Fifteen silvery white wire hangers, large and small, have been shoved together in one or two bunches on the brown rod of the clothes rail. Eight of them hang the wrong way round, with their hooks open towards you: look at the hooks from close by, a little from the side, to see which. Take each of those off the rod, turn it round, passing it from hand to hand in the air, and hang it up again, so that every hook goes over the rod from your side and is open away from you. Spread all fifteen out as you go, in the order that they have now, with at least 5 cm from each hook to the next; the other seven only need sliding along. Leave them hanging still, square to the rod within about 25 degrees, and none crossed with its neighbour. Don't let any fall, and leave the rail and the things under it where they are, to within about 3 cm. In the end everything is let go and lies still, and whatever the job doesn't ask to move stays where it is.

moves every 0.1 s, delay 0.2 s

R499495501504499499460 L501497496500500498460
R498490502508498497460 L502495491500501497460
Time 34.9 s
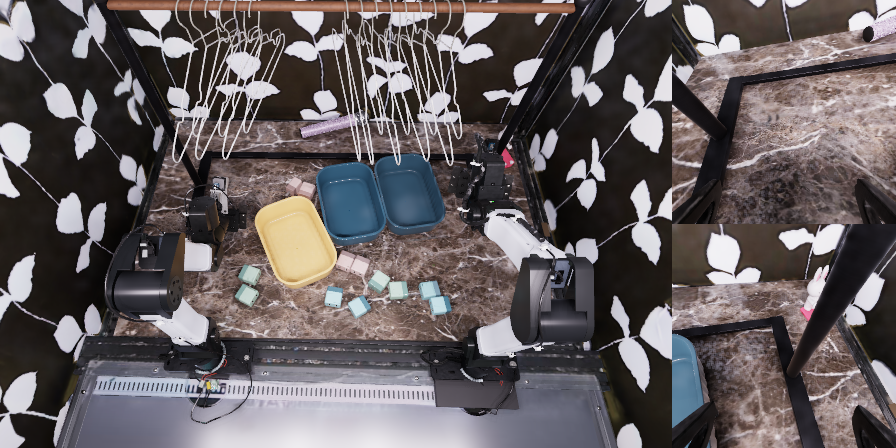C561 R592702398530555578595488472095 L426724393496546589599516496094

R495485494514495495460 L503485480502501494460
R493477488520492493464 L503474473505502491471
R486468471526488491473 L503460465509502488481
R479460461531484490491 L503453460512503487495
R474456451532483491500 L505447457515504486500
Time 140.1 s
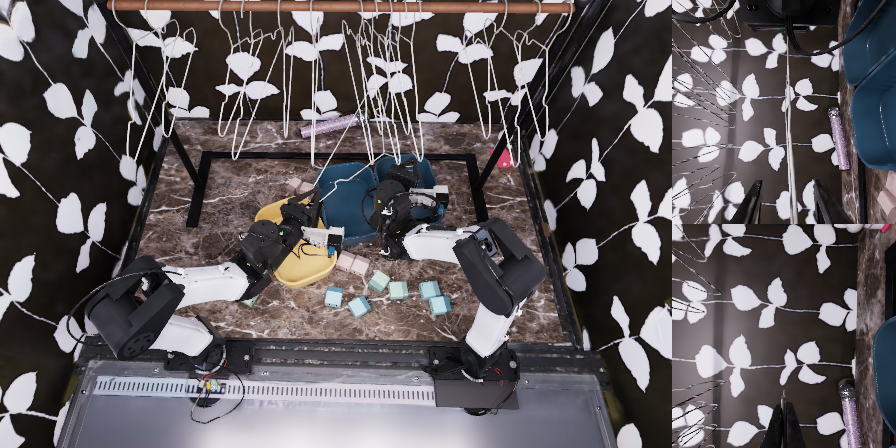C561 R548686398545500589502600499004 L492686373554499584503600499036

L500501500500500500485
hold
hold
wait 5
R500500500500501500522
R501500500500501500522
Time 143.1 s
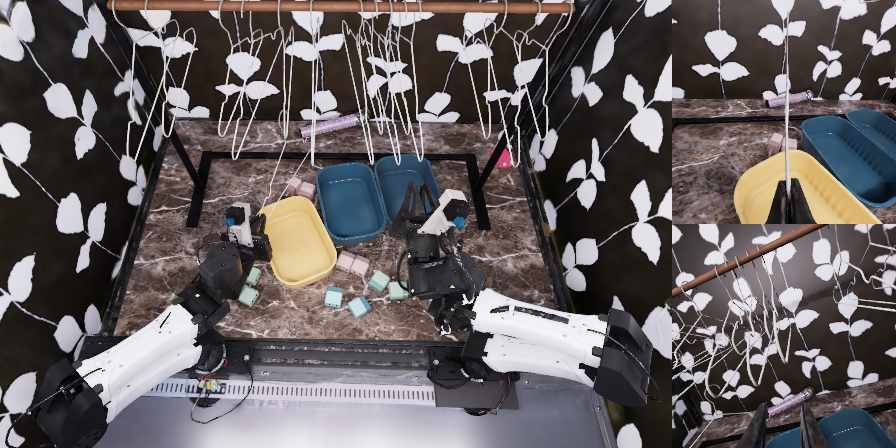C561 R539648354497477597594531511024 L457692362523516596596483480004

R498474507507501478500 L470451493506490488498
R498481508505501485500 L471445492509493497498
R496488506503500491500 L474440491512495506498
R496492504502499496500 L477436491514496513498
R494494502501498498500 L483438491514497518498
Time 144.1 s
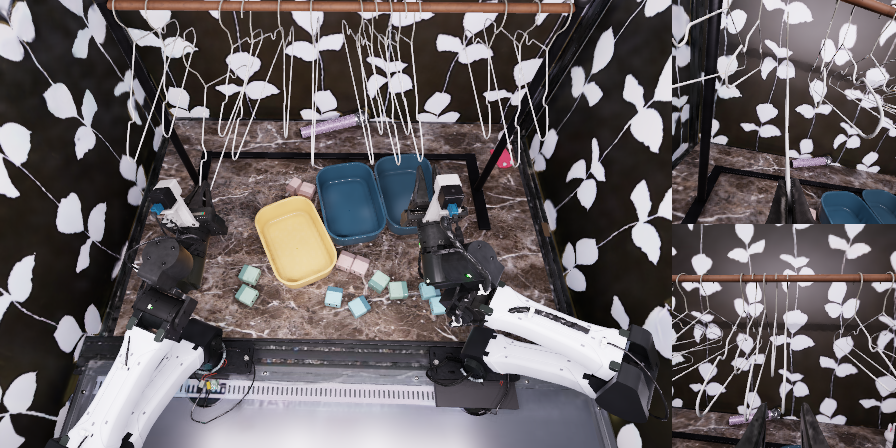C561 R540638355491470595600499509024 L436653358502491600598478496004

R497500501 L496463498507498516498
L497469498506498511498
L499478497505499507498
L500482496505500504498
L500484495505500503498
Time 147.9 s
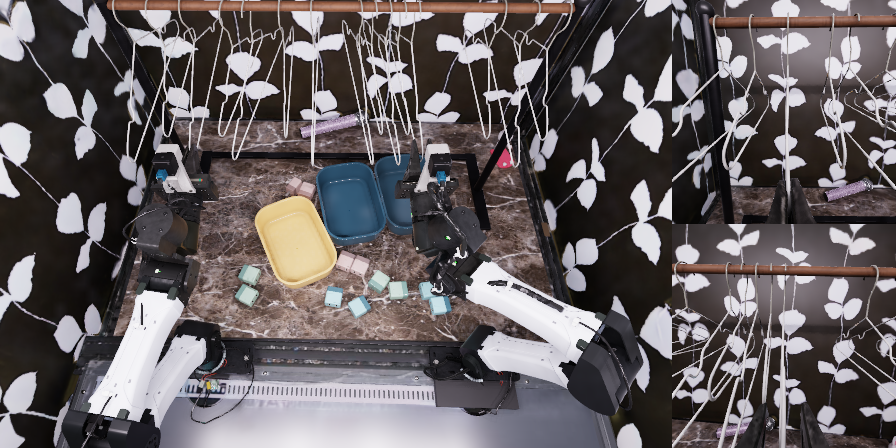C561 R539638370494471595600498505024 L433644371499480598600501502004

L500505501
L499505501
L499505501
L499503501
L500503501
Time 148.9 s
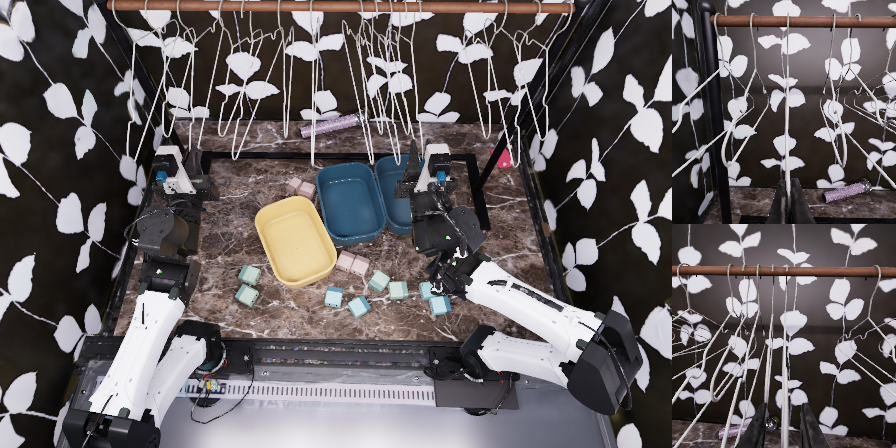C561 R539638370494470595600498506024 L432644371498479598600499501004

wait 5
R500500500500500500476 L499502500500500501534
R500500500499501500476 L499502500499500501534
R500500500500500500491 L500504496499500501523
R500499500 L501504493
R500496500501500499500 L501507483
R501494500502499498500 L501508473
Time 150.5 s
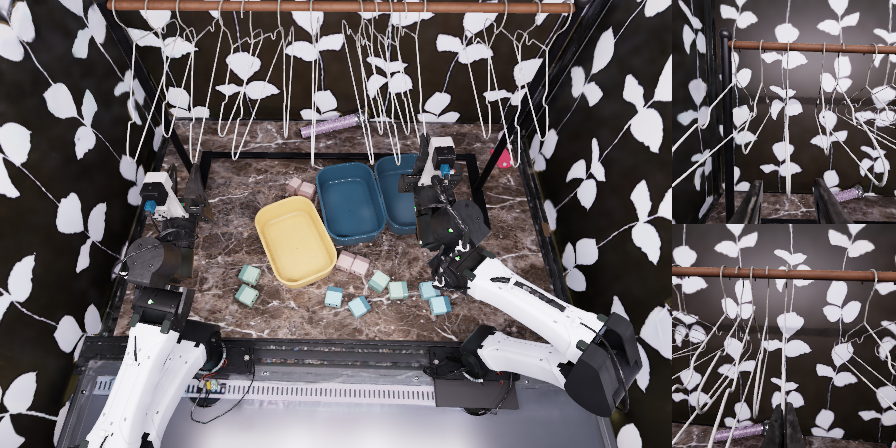C561 R542635372495470595600498505003 L432643358499472596600496499036

R503500517494493511497 L515525491494519484500
R502509513494492512497 L516526496493523480500
R503513508495492514497 L518528499493526477500
R502521502496490518497 L519529501491528475500
R501531499497488521497 L522528502491531474500
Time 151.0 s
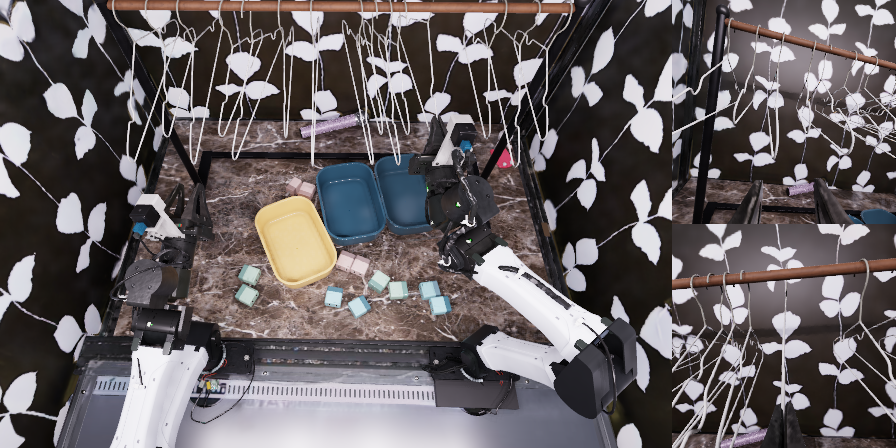C561 R546633379495474596599509508003 L434650353509473596596478485036

R498546493496483525497 L522523503490532474500
R496549487497479529497 L523522504490533474500
R493546481498473533497 L523523507487534475500
R490541478499469535497 L522526508484535475500
R489535480497466534497 L520524508483534476500
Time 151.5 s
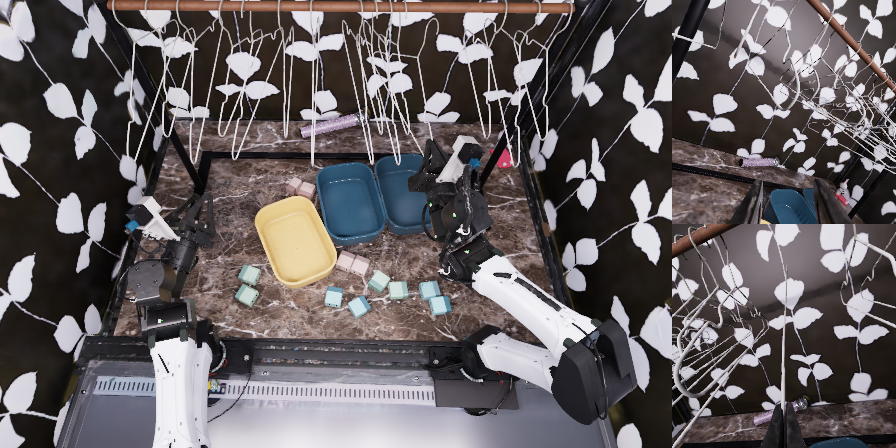C561 R548652380487482598592534519003 L436662356528480594577446466036

R488530481496464532497 L519522507482533478500
R489521484495464528497 L518520505482532481500
R488520486493464525497 L516518505482531483500
R488516486491463522497 L516516505482530484500
R489514485490461520497 L515514505483530485500
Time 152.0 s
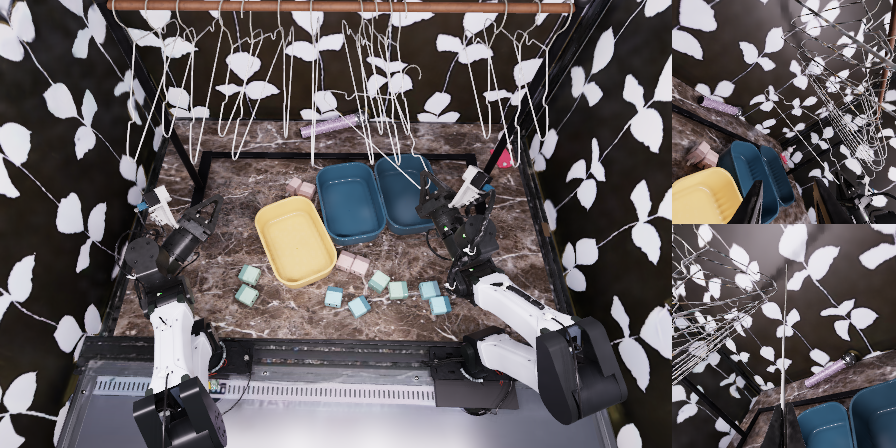C561 R549672377462485591564567538003 L439676363554493584541415466036

R492514486485458519497 L515507507484530487500
R493516487481456518497 L514503509486530489500
R496515493476454517497 L516501511487528491500
R497510498475454516497 L518503512487527492500
R499507502475458512497 L523503512490523494500
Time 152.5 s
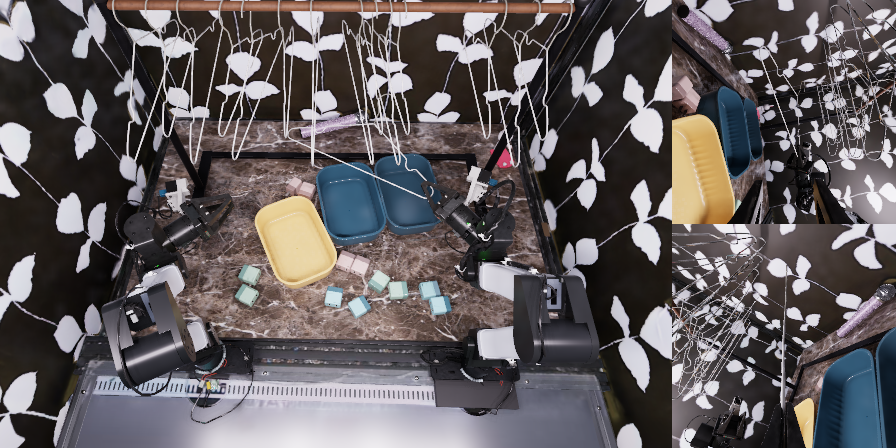C561 R552684380433491574527590535003 L442686369578500563511402486036

R500508503475461509497 L524503513492520495500
R499506503479468506497 L525501512495514497500
R500507505482475504497 L524499513498510498500
R499506502488483502497 L526496513500506499500
R500503501493489500497 L527497515501504500500
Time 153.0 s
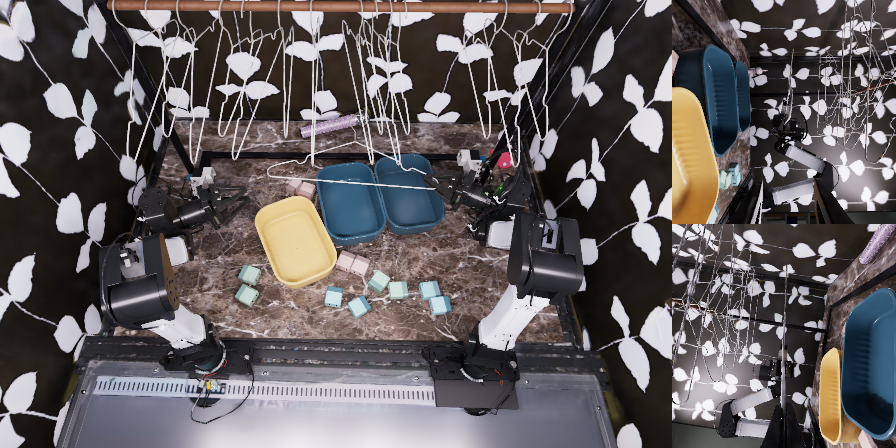C561 R554688388409495540500599512003 L450689375591500541500400499036

R500501499497495500497 L529497516501502500500
R500501499 L530498517501502499500
R500503500 L525501515499502499500
R501503500 L519502511499502500500
R501503501 L510499508
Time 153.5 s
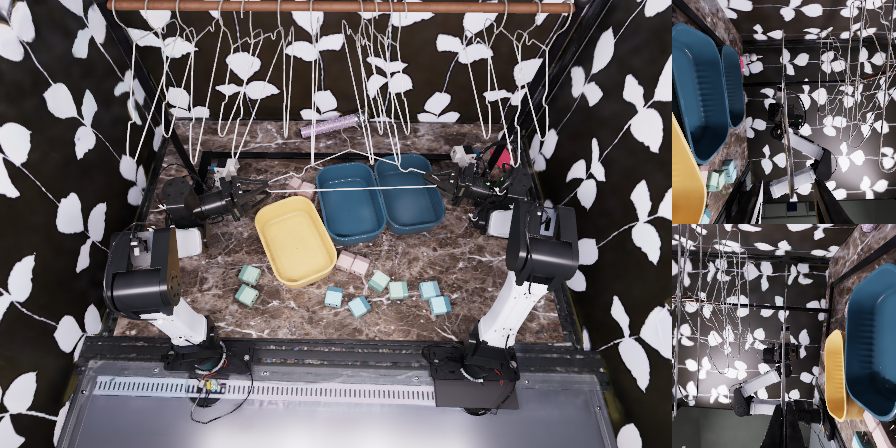C561 R554689389405497530498600504003 L463688378594499534500400498036

R501502501 L505499507
R501503501 L502500506
R501502501 L501500505
L501500504
L501500504
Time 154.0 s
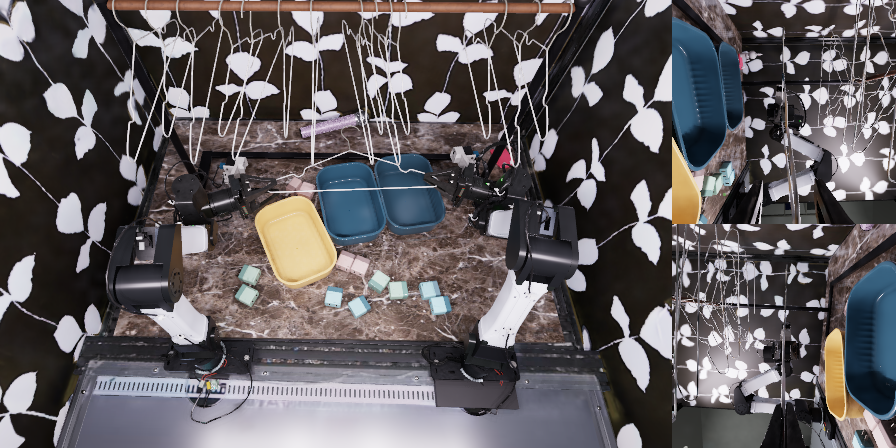C561 R554689389404497529498600503003 L466688379594499533499400498036

L501501503
L501502502
L501503501
hold
hold
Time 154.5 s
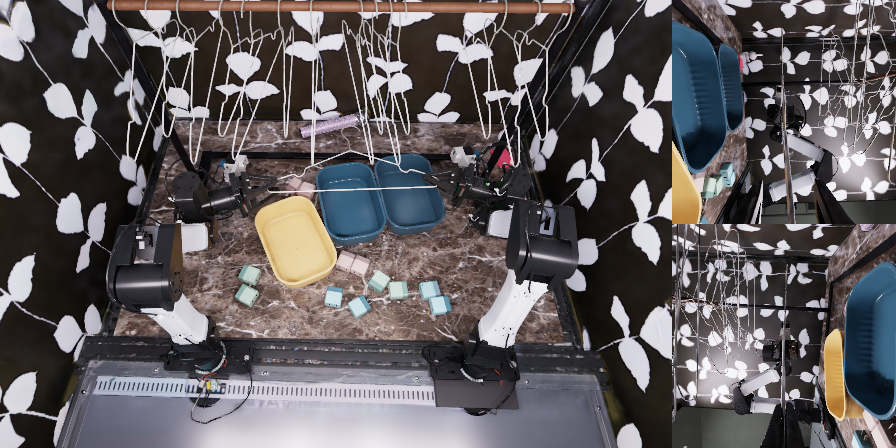C561 R555689389405497529498600504003 L467688380595499533500400498036

hold
hold
L501497503501500500464
L503495505502501500464
L503495505502501500485
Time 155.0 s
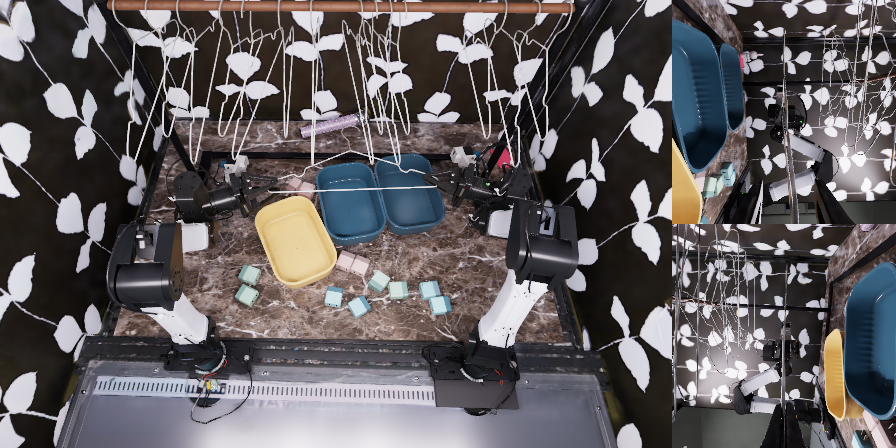C561 R555689389405497529498600504003 L467688380595499532500400498026

L502496503
R498501499 L501496501
L500497500
L500496500
L500496500
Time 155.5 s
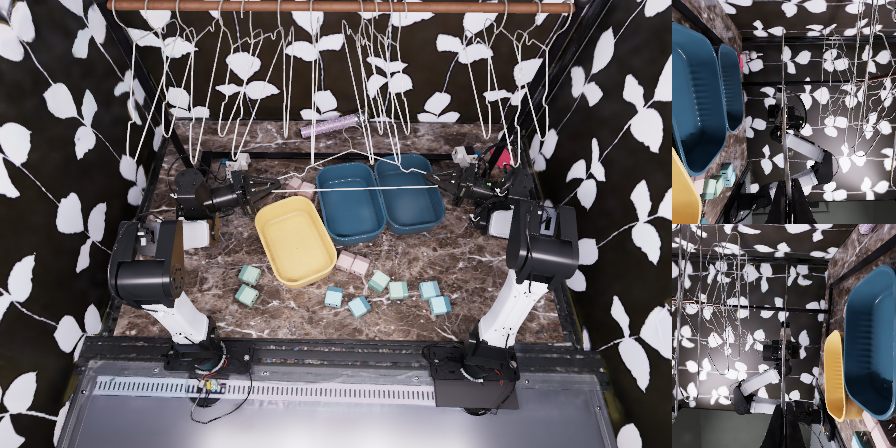C561 R555689389405497530498600504003 L467688382595499532500400498004

L500496500
L500497500
L500497500
L500497500
L500497500
L500497500
L500497500
R499500500500500500533 L500497500
R499501500500500500533 L500497500
R503501499500501500523 L500498501
R508500498501503500500 L500502501500499500497
R518500496501506499500 L500503503504495502497
R526499494501509499500 L501504505509491503497
R531495493502510499500 L507506505519484508497
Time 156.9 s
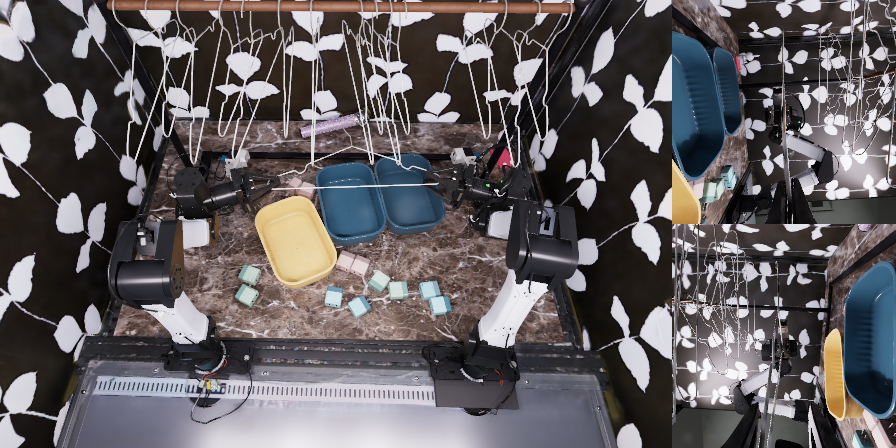C561 R555690388405497530497600502035 L467686382595498532500400494004

R530491493504510499500 L512508504527478513497
R521491494504507499500 L525508497536474520497
R515491495504505499500 L533506495543470526497
R508489496504503499500 L540507492543469530497
R505488497504502499500 L540507492542468532497
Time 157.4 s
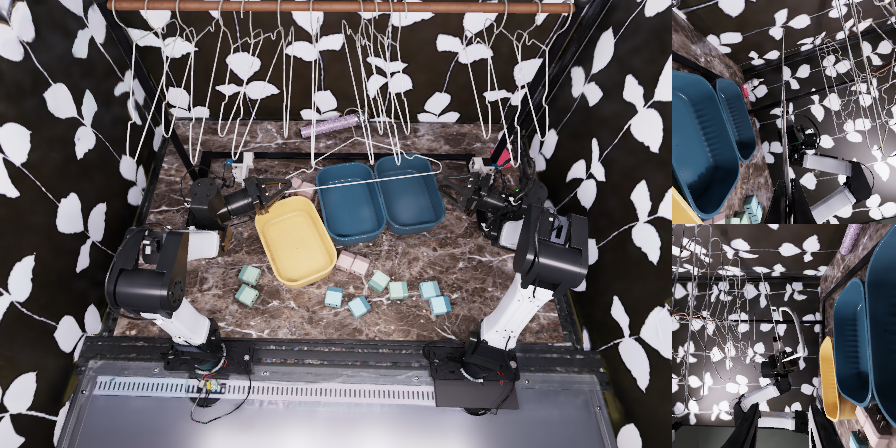C561 R565693386409498541497600500035 L476688381588497547514406468004

R504488497504501499500 L537504493540468533497
R504488498504501499500 L535502493538467533497
R504489498504501499500 L533498493535468532497
R504489498504501499500 L532496494532468531497
R503491498504501499500 L531490496528467530497
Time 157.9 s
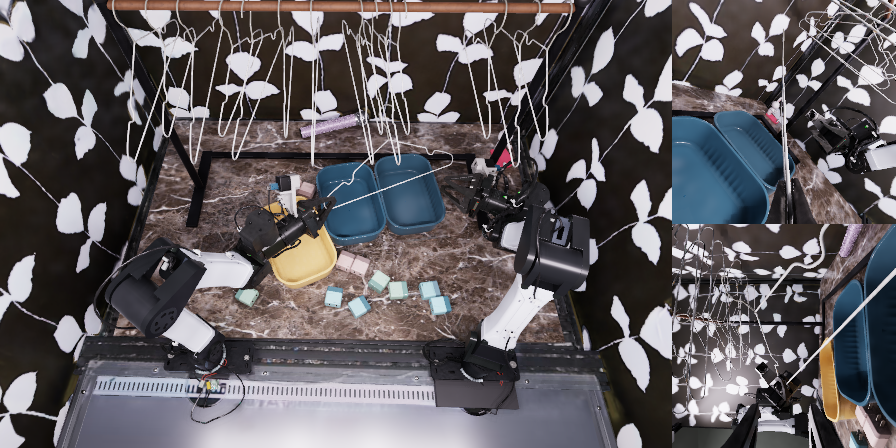C561 R566692386409497542497600500035 L501689370576497565551442437004

R501493498503501499500 L531483496527467528497
R500497499 L529475495524467526497
L527473495521467525497
R500502501 L528466495517465523497
R500503501 L530459494515465522497
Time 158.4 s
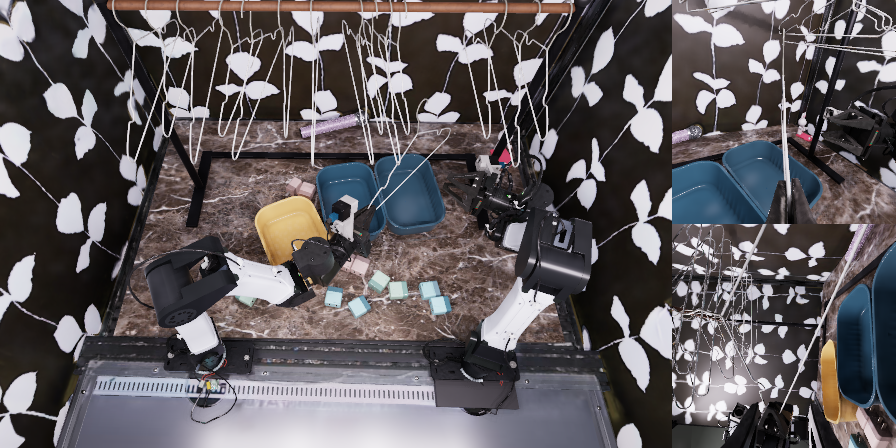C561 R567689385410497543498600505035 L522682362557490582580485442004

R500503501 L533454494512466519497
R500502501 L534452494510468517497
L531458497507473514497
L529463498505478512497
L524473500503484511497
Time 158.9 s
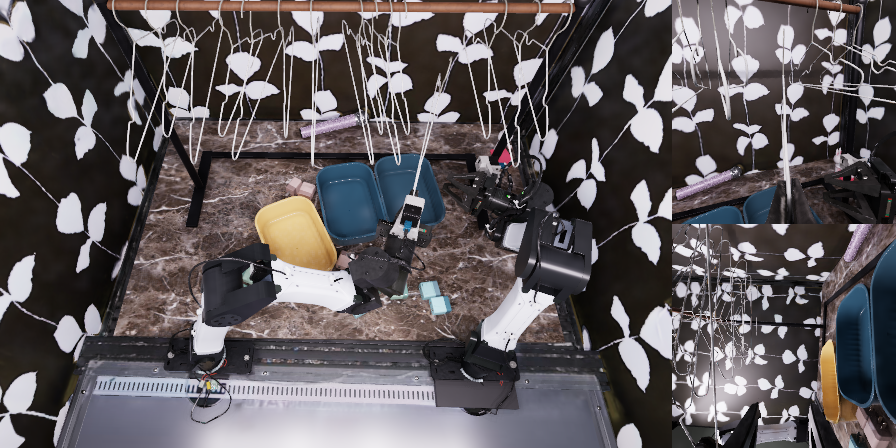C561 R567690385410497543498600504035 L541659357525477594597502474004

L524478501503488509497
L522486501502492509497
L523492501502494509497
L522496501502496510497
L523497500502498510497
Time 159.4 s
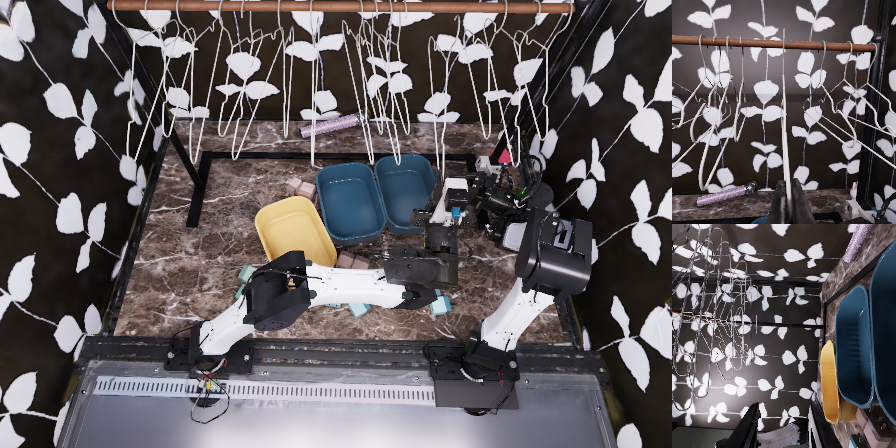C561 R567690385410497544498600504035 L549642357506473596600498493004

L522499500502499510497
L522499501502499510497
L521502501502500510497
L521505501502500510497
L521510501501501513497
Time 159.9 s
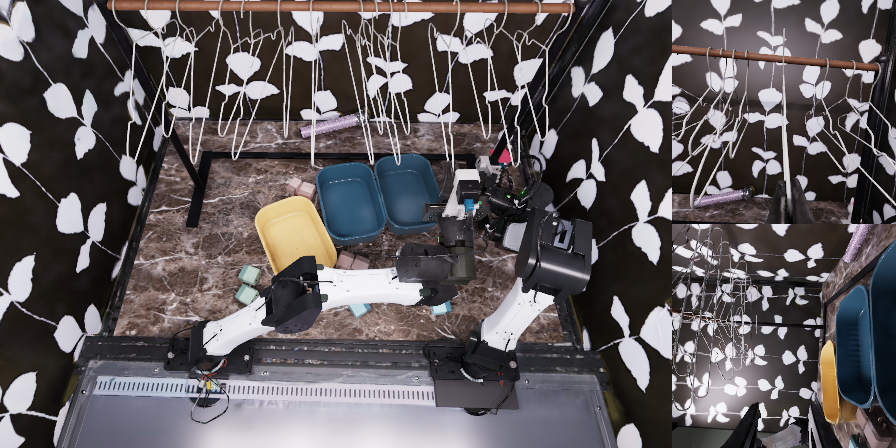C561 R567690385410497544498600504035 L551636357500471596600491497004

L520512501501501513497
L520513501501501515497
L519513501501501514497
L519513501501501514497
L518511501501501513497
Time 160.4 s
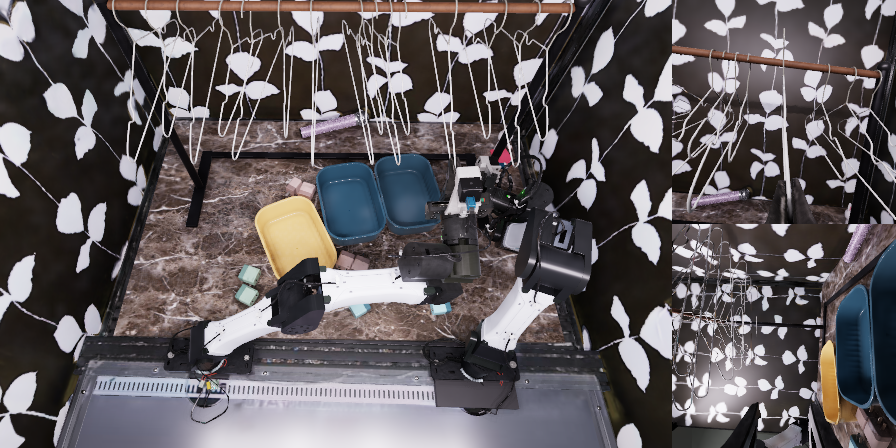C561 R567690385410497544498600504035 L552635357499471596599489498004

L515508500501501511497
L510503499502501507497
L505498499502501503497
L501496499
L499496500
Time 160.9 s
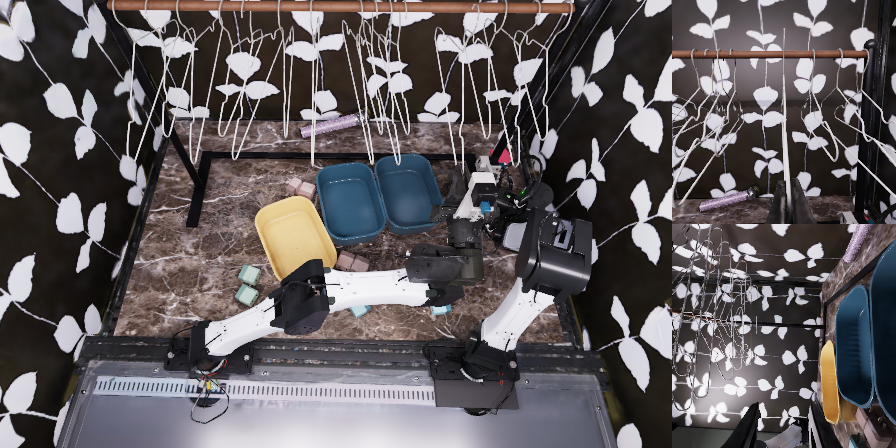C561 R567690385410497544498600504035 L556639357503471596600502498004

L498497500
L497497500
L498499500
hold
hold
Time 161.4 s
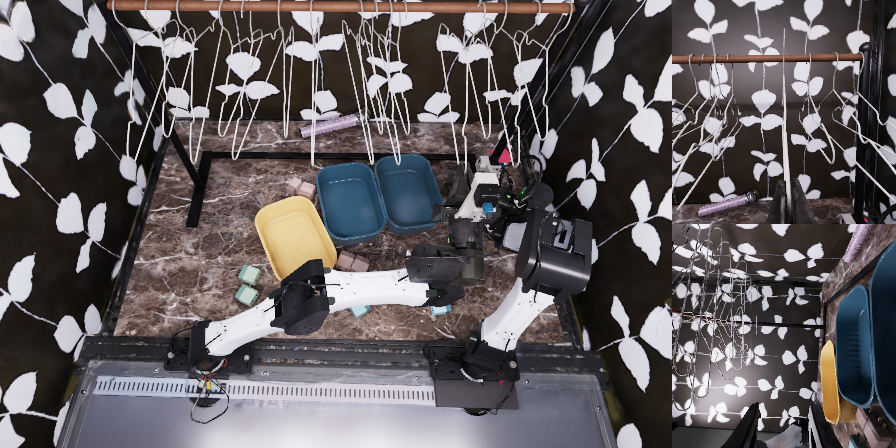C561 R567690385410497544498600504035 L557638357504470595600502497004

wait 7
L500499505
L502498509500501500497
L502497513
L501496515501501500497
L500495518501502499497
L497494521501501498497
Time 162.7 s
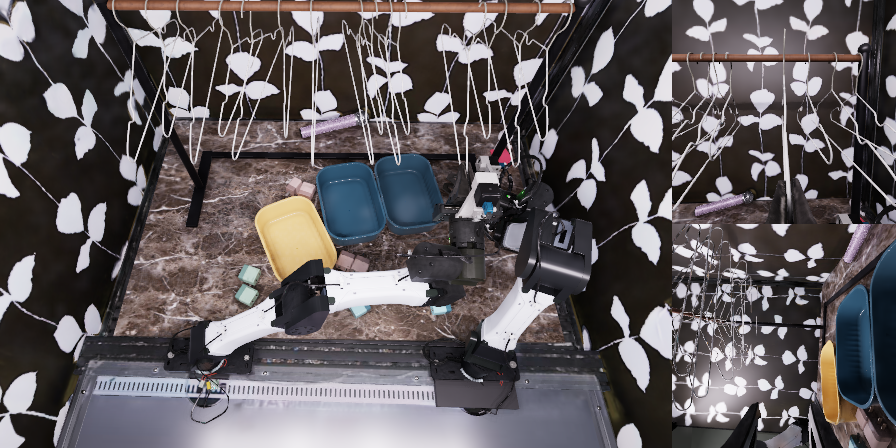C561 R567690385410497544498600504035 L558638357504470595600501496004

L496496523501501497497
L495497522502501497497
L495500520502502498497
L495503518
L495505514
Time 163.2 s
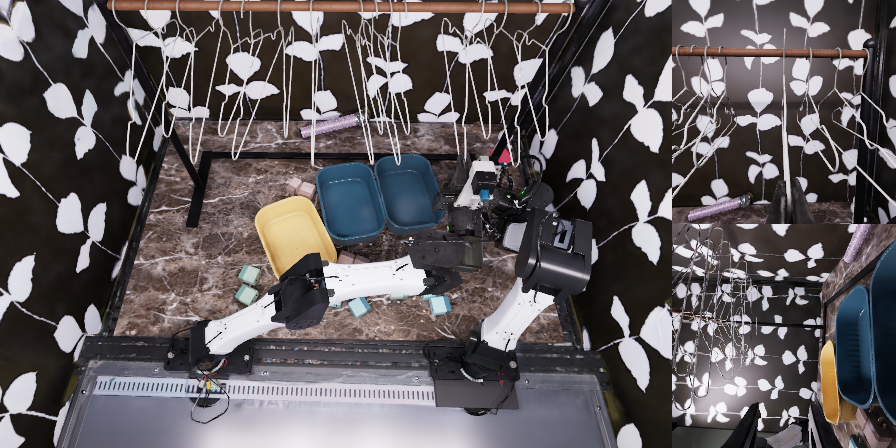C561 R567690385410497544498600504035 L558639364504469595600500495004

L492499510
L490494506501500496497
L489494505500499496497
L489495503500499497497
L489497503500499497497
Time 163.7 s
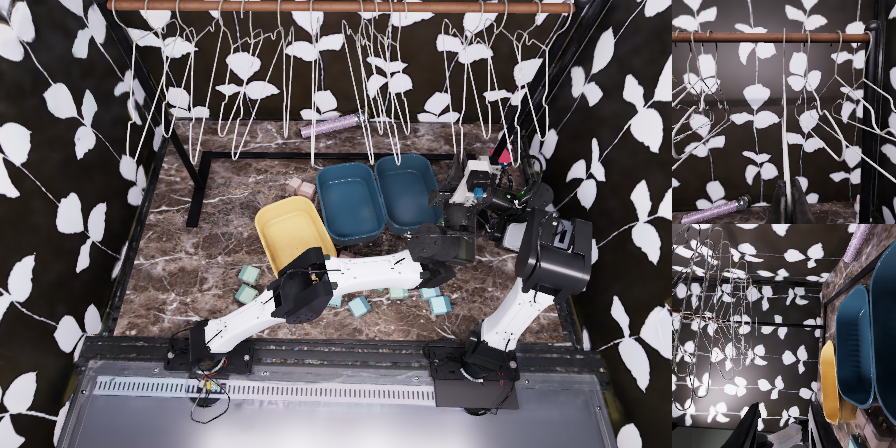C561 R567690385410497544498600504035 L559645369506468595600502494004

L489498503499499497497
L490499502498498497497
L490497501498498497497
L491497500497498498497
L491497500497498498497
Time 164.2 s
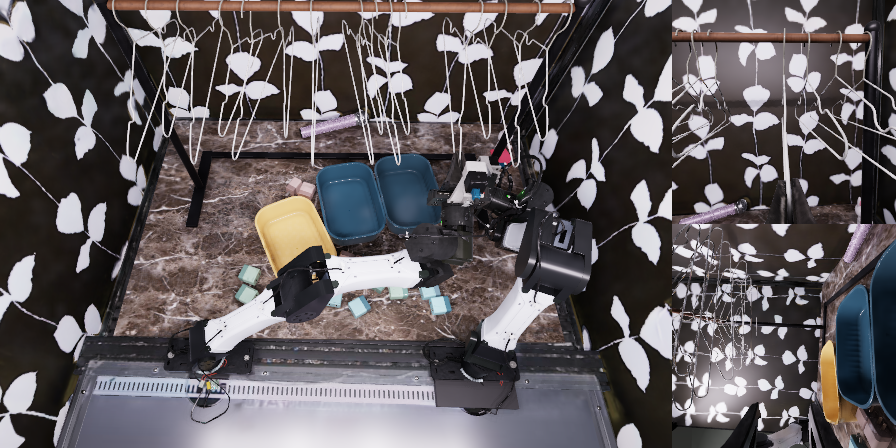C561 R567690385410497544498600504035 L559646370507467594600502494004

L491497500497498497497
L491497500497498497497
L491497500497498498497
L491497501497498498497
L491497501498498497497
L493497501498498497497
L495498500499499497497
L496498500
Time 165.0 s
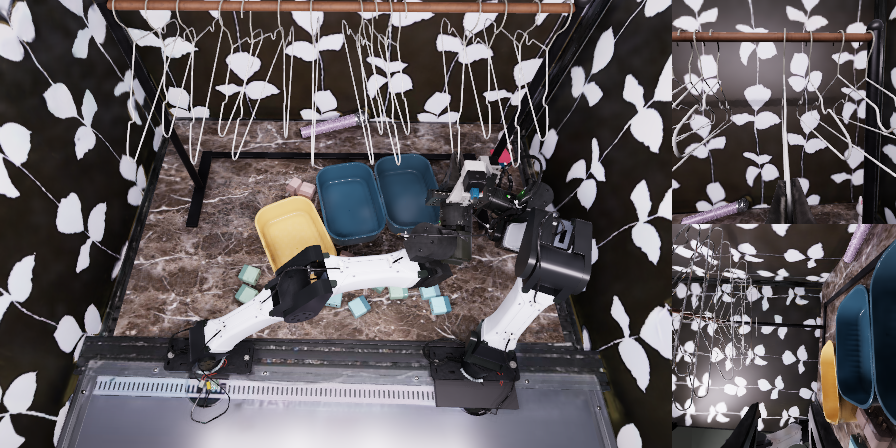C561 R567690385410497544498600504035 L558646370506467594600502494004

L497498500
L498498501
hold
hold
hold
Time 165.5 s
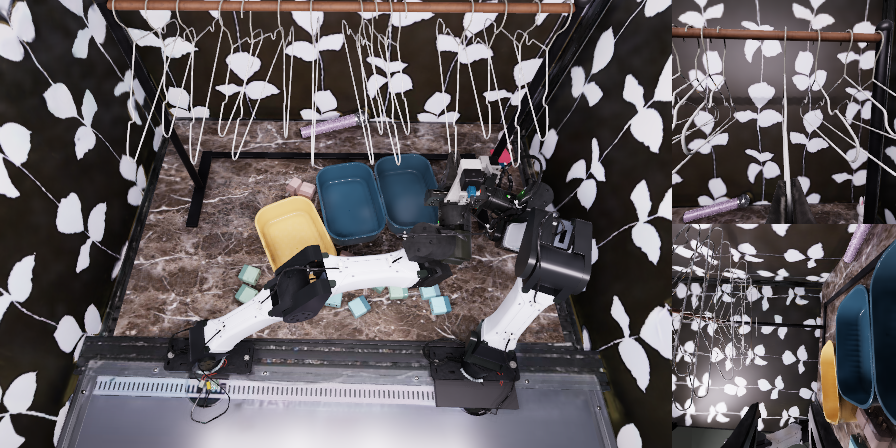C561 R567690385410497544498600504035 L556645370504469595600499495004

R500500500500499500483 L500499500500500501523
R500500500500499500483 L499499500500500501523
R500501501500500500491 L499498495500500500517
R501501502 L498496489
R501500503501505500500 L498496474500503500500
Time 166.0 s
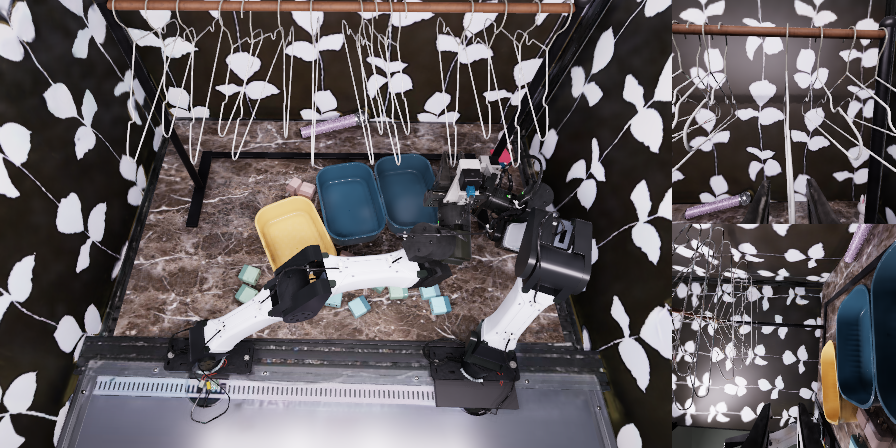C561 R567689385410497544498600504019 L556646370503470595600499496026

R501499503503508500500 L500496459499505500500
R500495500505517499500 L498495454498506501500
R499492496507524498500 L495493457498507500500
R496488488510532495500 L483497468498506502500
R496486484513538492500 L474500476497506502500
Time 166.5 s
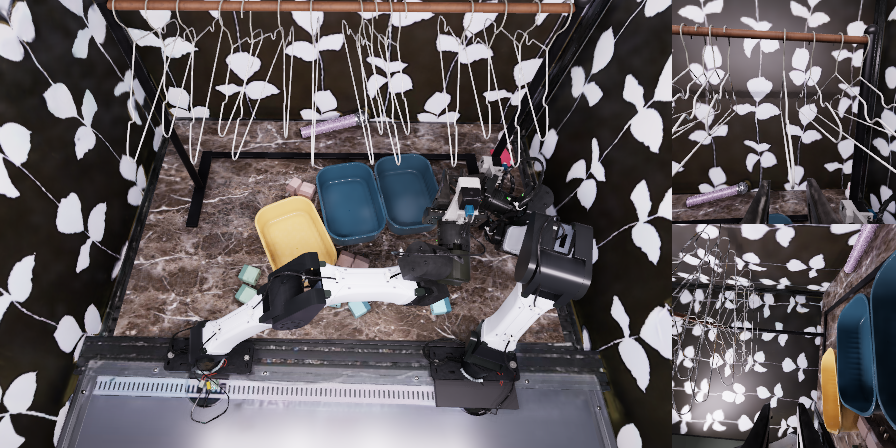C561 R567688385414495551499600507019 L555646358508473596600498491026

R497486478514541489500 L459503482497507503500
R499487477515542486500 L450504483496509504500
R501485476517541482500 L439506488496510506500
R503487476518540479500 L435507492496510507500
R504487476519539475500 L434511498497511508500
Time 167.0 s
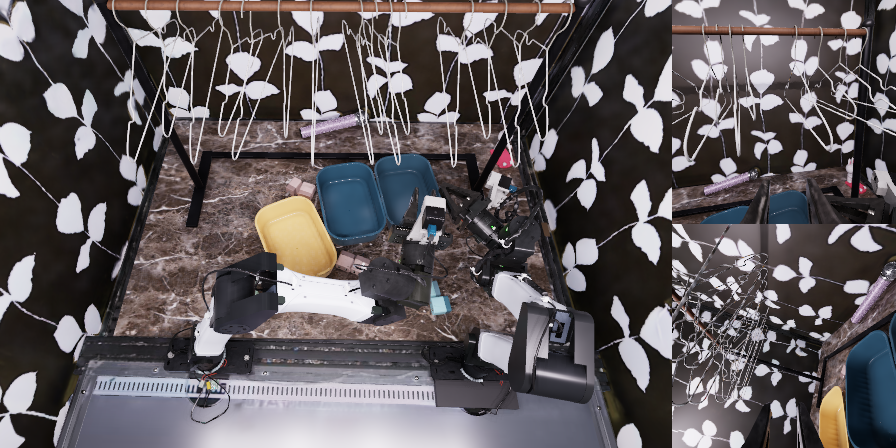C561 R559676371438486577515595528019 L537648349517479596599504484026

R503488477519538471500 L436516502497511510500
R502486479518537467500 L436521507496511511500
R500482479518536463500 L436524508496510512500
R499477483516535461500 L435526508495510511500
R499466483517533461500 L436529508494510511500
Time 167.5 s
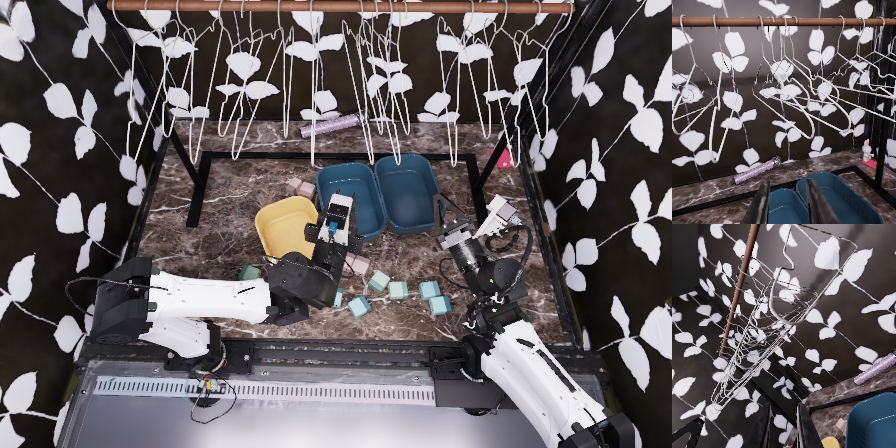C561 R550660354459468585549571551019 L502649349525485596597508476026

R500463487515532463500 L436530509493509509500
R497466491513530463500 L438530509491508507500
R494472499510528466500 L445529508490506505500
R493474504508525469500 L451528507490504503500
R493476512507522474500 L461529507489503503500
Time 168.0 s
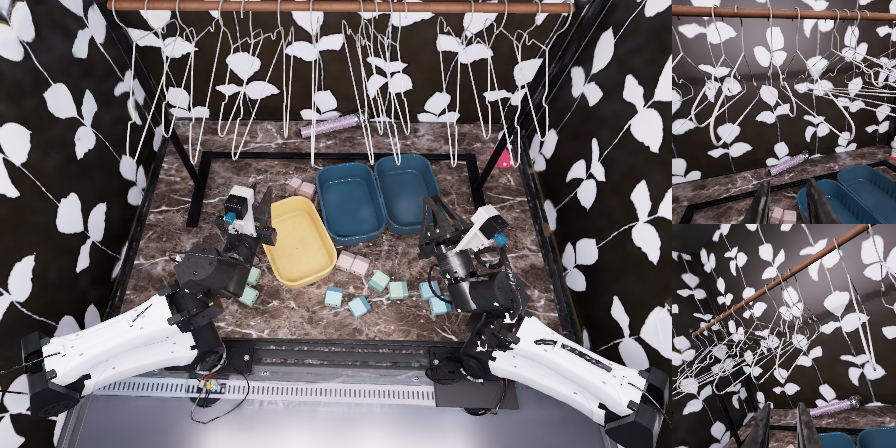C561 R542646345468464588583534544019 L463650353522485596597505478026

R492475517506519478500 L463526507489502501500
R491480526504516483500 L470520506490501499500
R490485533503513487500 L475514506492501498500
R493491535502509492500 L484508504494502498500
R493494533501505496500 L486502503496501498500
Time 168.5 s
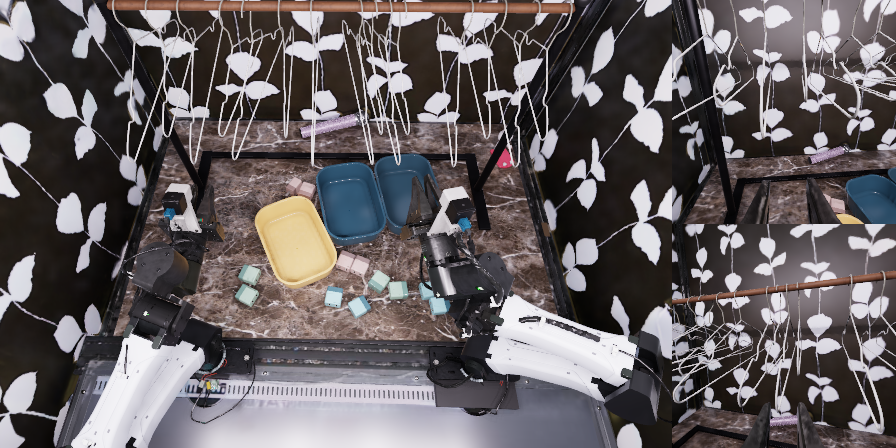C561 R537637351479467592597505524019 L436655356506492599600502494026

R491495530 L491497502498501499500
R492492529 L494494502499501499500
R491493530501498501500 L500491501
R489495530 L501490501
R489495530501498501500 L503491502
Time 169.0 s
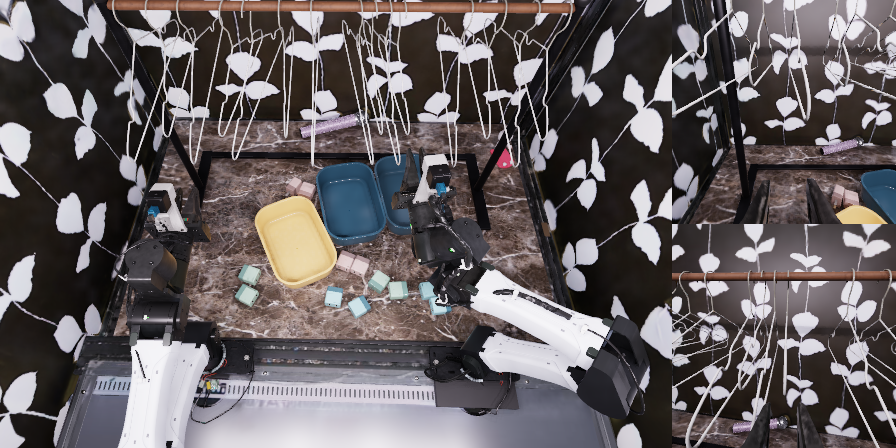C561 R536638366487470594599498513019 L428659357500497600600500500026

R491496530501499501500 L503491502
R493497525 L503491502
R495496519501499501500 L503491502
R496495510 L502493503
R496494504501498502500 L501497503
